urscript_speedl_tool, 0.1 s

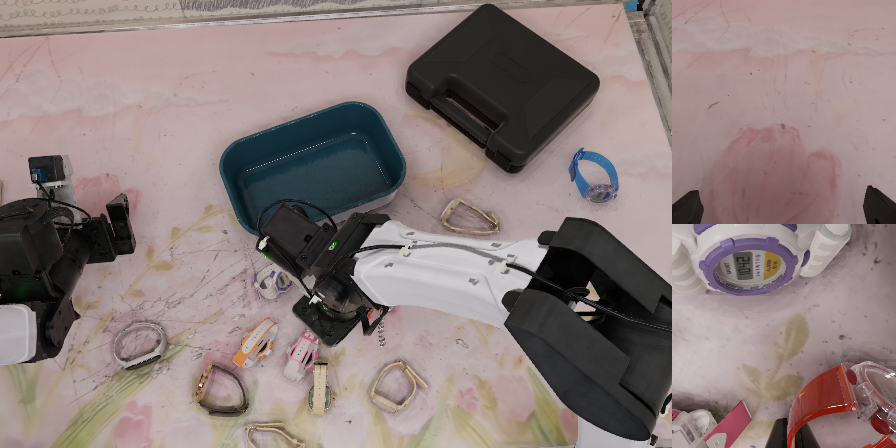R -15 791 242, -9 99 9, 69 0 72, 3. L -351 752 380, -7 52 85, 100 -1 9, 89. Camera 813, -2 91 42, 100 2 0

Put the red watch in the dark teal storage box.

speedl(in_tool([0.009, 0.023, -0.165, -0.06, -0.17, -0.01]), a=5) # right
rq_move(255) # right
speedl(in_tool([0.000, 0.000, 0.000, 0.00, 0.00, 0.00]), a=5) # left
rq_move(0) # left
